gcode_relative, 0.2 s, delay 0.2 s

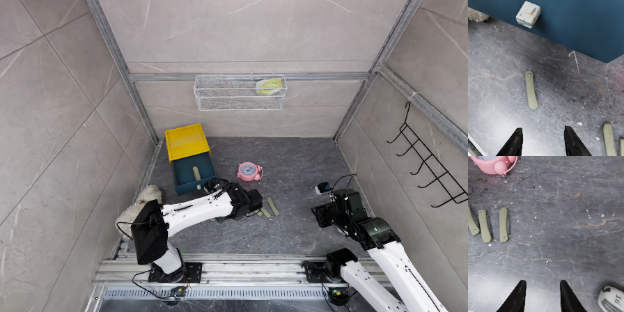R 189 -253 168, 62 17 -77, 26 -97 0, 33. L 211 140 158, 47 40 -79, 68 -73 3, 39. Camera -135 70 875, 65 1 -76, 0 -100 -1

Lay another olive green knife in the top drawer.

T1 G91 G1 X0.0 Y0.0 Z0.0 A0.0 B0.0 C0.0 S33.0
T2 G91 G1 X-2.3 Y9.5 Z-20.9 A1.3 B1.9 C1.8 S40.3
